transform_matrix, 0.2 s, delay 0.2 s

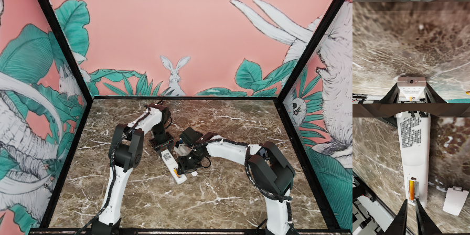R 254 40 45, -17 46 -87, 38 -79 -49, 17. L 366 116 17, -33 -19 -93, 52 -85 -2, 48. Camera -109 61 881, 63 0 -78, 1 -100 0
right matrix: 0.910 0.380 -0.166 0.254 0.413 -0.787 0.458 0.040 0.043 -0.486 -0.873 0.045; gripper: 0.017
left matrix: 0.785 0.524 -0.329 0.366 0.491 -0.851 -0.185 0.116 -0.378 -0.016 -0.926 0.017; gripper: 0.048

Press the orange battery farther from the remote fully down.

right matrix: 0.906 0.387 -0.171 0.252 0.421 -0.784 0.456 0.043 0.042 -0.485 -0.873 0.035; gripper: 0.016
left matrix: 0.795 0.519 -0.314 0.367 0.493 -0.854 -0.165 0.118 -0.354 -0.024 -0.935 0.010; gripper: 0.030
